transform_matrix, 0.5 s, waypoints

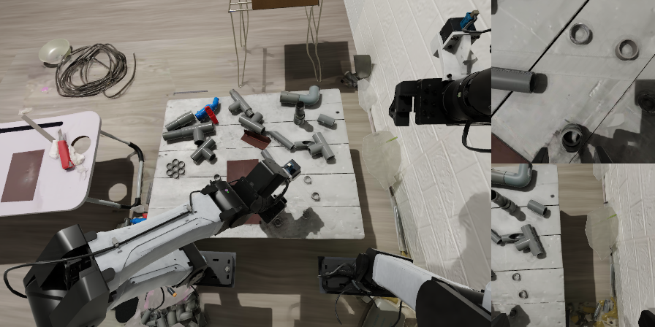R 273 -254 306, 45 1 -89, 0 -100 -1, 95. L 183 1 56, 32 -37 -87, -75 -66 0, 35. Camera 0 0 700, 39 12 -91, 5 -99 -11
right matrix: 0.891 -0.005 0.453 0.273 -0.010 -1.000 0.009 -0.254 0.453 -0.012 -0.891 0.306; gripper: 0.095
left matrix: 0.573 -0.754 0.320 0.183 -0.657 -0.657 -0.370 0.001 0.489 0.001 -0.872 0.056; gripper: 0.035

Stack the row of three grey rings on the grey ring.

right matrix: 0.891 -0.004 0.453 0.273 -0.009 -1.000 0.009 -0.254 0.453 -0.012 -0.891 0.306
left matrix: 0.471 -0.844 0.258 0.126 -0.739 -0.537 -0.408 0.013 0.483 0.002 -0.876 0.053; gripper: 0.036
